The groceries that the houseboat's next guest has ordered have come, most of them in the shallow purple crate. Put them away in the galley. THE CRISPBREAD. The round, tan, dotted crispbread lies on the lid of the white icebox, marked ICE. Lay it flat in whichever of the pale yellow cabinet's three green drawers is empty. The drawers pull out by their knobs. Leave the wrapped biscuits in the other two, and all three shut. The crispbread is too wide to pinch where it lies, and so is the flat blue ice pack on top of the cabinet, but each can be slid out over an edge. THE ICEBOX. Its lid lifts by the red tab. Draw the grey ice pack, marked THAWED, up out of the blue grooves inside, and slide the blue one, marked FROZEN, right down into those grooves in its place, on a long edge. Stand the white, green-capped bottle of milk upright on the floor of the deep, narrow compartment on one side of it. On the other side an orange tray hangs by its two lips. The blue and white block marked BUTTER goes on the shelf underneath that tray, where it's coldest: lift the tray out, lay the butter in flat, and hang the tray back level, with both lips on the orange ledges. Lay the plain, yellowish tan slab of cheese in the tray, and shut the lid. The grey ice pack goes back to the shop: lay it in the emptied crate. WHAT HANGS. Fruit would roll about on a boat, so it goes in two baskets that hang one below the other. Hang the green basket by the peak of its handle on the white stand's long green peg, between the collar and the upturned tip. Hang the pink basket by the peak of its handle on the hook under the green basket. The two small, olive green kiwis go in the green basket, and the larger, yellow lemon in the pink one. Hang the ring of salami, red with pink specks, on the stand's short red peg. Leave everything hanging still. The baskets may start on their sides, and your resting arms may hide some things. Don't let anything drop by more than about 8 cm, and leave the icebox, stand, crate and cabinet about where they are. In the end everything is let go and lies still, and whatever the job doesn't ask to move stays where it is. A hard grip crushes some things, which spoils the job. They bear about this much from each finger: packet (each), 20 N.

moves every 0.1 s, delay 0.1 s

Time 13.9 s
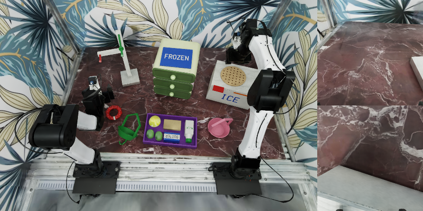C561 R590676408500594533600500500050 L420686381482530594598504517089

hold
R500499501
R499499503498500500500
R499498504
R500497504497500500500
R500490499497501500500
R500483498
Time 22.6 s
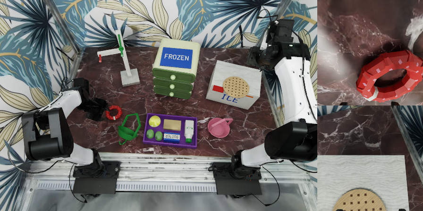C561 R597640379520577561595501468050 L433702347531594513534477591038

L506520497499501501500
L504514497
L502509498
L501507498
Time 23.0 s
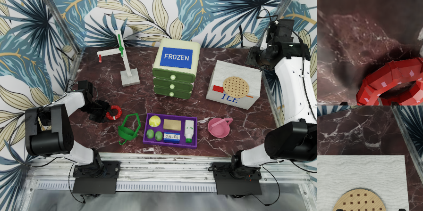C561 R597640379520577561595501468050 L434705347531594512534477591038

L500507497
L501507496
L501506496
L500505496
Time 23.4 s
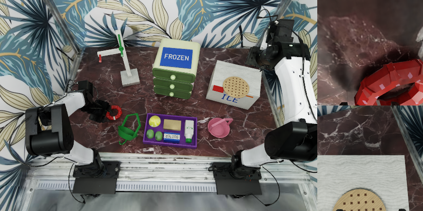C561 R597640379520577561595501468050 L434706346531594512535477591038

L499503498
L499502499
hold
hold
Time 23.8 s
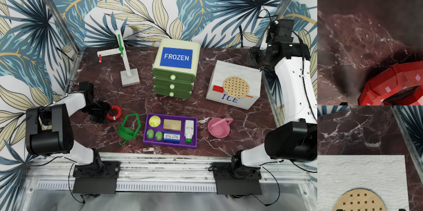C561 R597641379520577561595501468050 L434707346531594512535477591038

hold
hold
L500500499500500500492
L500500499500500500492
L500500500500500500484
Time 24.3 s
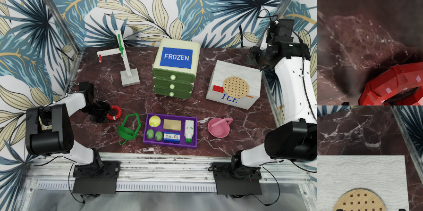C561 R597640379520577561595501468050 L434707346531595512535478591031

L500499500500500500484
L500499501500500500484
L500499500500500500487
L500499500500500500492
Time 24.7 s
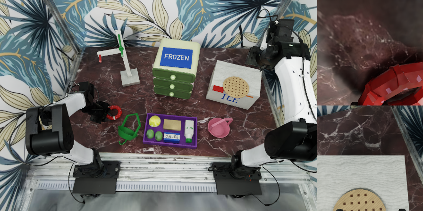C561 R597640379520577561595501468050 L434707346531594512535477591019

L500499500500500500492
L500485494498501501492
L499471489495501501490
L496456499502504506490
